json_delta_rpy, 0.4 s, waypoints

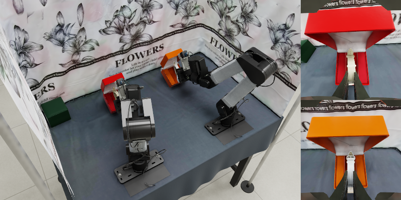R 334 -187 102, 92 -1 -40, -1 -100 0, 13. L 315 161 93, 91 1 -42, 0 -100 -2, 13. Camera -492 466 962, 60 -35 -72, -51 -86 0

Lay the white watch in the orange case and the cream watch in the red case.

{"right": {"position": {"x": 1.2, "y": -0.1, "z": 3.4}, "rotation": {"roll": 0.1, "pitch": -0.9, "yaw": 0.1}, "grip": 0.00}, "left": {"position": {"x": 2.2, "y": -2.1, "z": 5.8}, "rotation": {"roll": -0.4, "pitch": -0.9, "yaw": -0.2}, "grip": 0.00}}
